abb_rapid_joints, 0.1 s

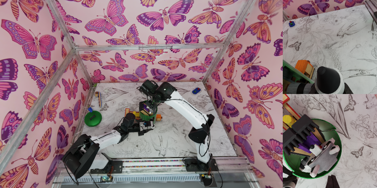R joints 51 118 136 -88 19 0, 322 -2 258, 44 4 -90, 67 -68 29, 0. L joints -37 78 27 23 38 33, 215 9 124, 17 -92 -36, -97 -9 -23, 31. Camera -105 73 888, 62 0 -78, -2 -100 -1
T_ROB_R: MoveAbsJ [50.8,118.4,135.9,-88.4,18.7,-0.2], vmax, fine, tool0;
T_ROB_R: g_MoveTo 0.0;
T_ROB_L: MoveAbsJ [-37.2,78.5,27.4,23.0,38.2,32.9], vmax, fine, tool0;
T_ROB_L: g_MoveTo 31.1;

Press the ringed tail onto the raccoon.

T_ROB_R: MoveAbsJ [51.6,118.6,132.3,-84.4,22.9,-1.4], vmax, fine, tool0;
T_ROB_L: g_MoveTo 0.0;
